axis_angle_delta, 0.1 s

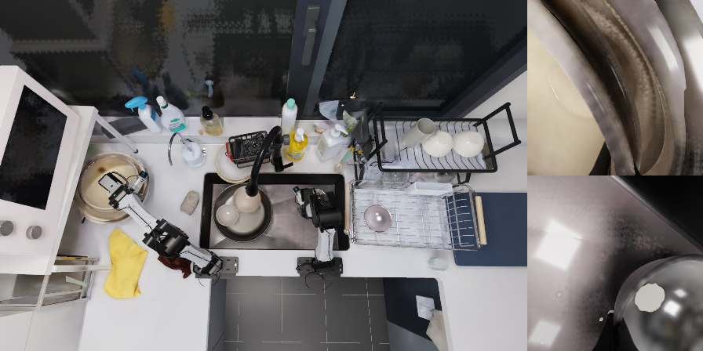R 301 -202 51, 32 -7 -95, 49 -84 23, 4. L 280 594 322, 19 34 -92, -46 -80 -39, 9. Camera 3 7 1533, 29 1 -96, 1 -100 -1

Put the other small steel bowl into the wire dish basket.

right position: 0.0 0.5 7.6; rotation: -0.20 0.17 0.97 4.2; gripper: 0.0
left position: 0.7 0.7 7.9; rotation: 0.83 -0.56 0.03 9.0; gripper: 0.0
